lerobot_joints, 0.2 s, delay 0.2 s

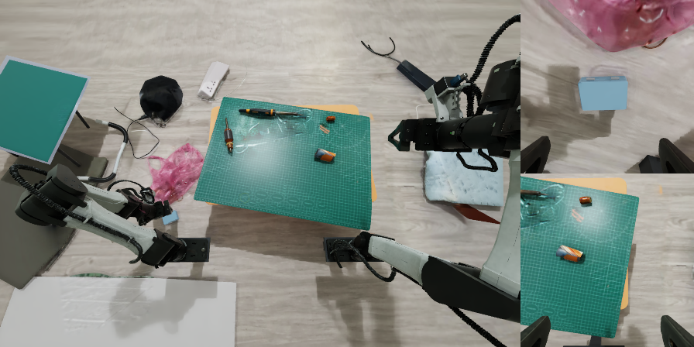R joints -13 77 98 -85 -6 -11, 274 -354 586, 44 0 -90, -1 -100 0, 94. L joints 52 130 34 6 1 30, 144 486 113, 2 -1 -100, 38 -93 2, 94. Camera 39 23 998, 32 0 -95, 0 -100 0
{"right_j1.pos": -12.8, "right_j2.pos": 77.5, "right_j3.pos": 98.0, "right_j4.pos": -84.8, "right_j5.pos": -5.5, "right_j6.pos": -11.0, "right_grip.pos": 100, "left_j1.pos": 51.8, "left_j2.pos": 130.2, "left_j3.pos": 34.5, "left_j4.pos": 6.2, "left_j5.pos": 1.3, "left_j6.pos": 29.8, "left_grip.pos": 100}

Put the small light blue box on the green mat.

{"right_j1.pos": -12.8, "right_j2.pos": 77.5, "right_j3.pos": 98.0, "right_j4.pos": -84.8, "right_j5.pos": -5.5, "right_j6.pos": -11.0, "right_grip.pos": 100, "left_j1.pos": 51.0, "left_j2.pos": 138.2, "left_j3.pos": 34.4, "left_j4.pos": 13.5, "left_j5.pos": 0.2, "left_j6.pos": 27.1, "left_grip.pos": 100}
